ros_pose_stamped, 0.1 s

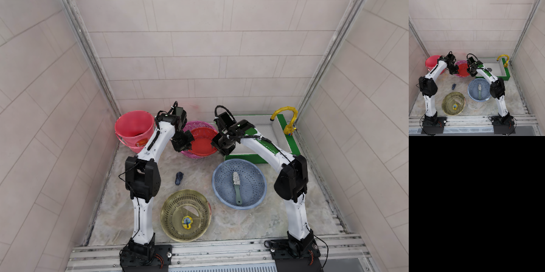R 410 -8 171, 28 31 -91, 61 68 41, 40. L 426 125 167, 12 -36 -92, -34 86 -38, 3. Camera -126 82 909, 65 -3 -76, -4 -100 1
right_pose: {position: {x: 0.4100, y: -0.0076, z: 0.1715}, orientation: {x: 0.350, y: 0.913, z: 0.196, w: 0.075}}
right_gripper: {position: 0.0397}
left_pose: {position: {x: 0.4260, y: 0.1247, z: 0.1671}, orientation: {x: -0.182, y: 0.964, z: -0.193, w: 0.027}}
left_gripper: {position: 0.0029}

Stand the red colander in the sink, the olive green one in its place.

right_pose: {position: {x: 0.4091, y: -0.0016, z: 0.1647}, orientation: {x: 0.345, y: 0.914, z: 0.199, w: 0.076}}
right_gripper: {position: 0.0384}
left_gripper: {position: 0.0000}
